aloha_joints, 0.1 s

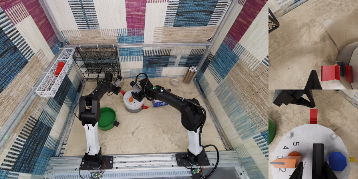R joints 37 117 97 -29 -10 -12, 427 46 138, 41 52 -74, 78 -62 -1, 36. L joints -8 123 99 -33 18 24, 528 186 90, 46 -37 -81, -60 -80 2, 0. Camera -113 60 882, 63 -1 -78, -3 -100 -1
[-0.132, 2.139, 1.728, -0.583, 0.308, 0.412, 0.00, 0.642, 2.044, 1.700, -0.499, -0.168, -0.201, 0.39]

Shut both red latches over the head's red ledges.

[-0.134, 2.161, 1.697, -0.474, 0.274, 0.367, 0.01, 0.627, 1.868, 1.613, -0.480, -0.160, -0.207, 0.39]
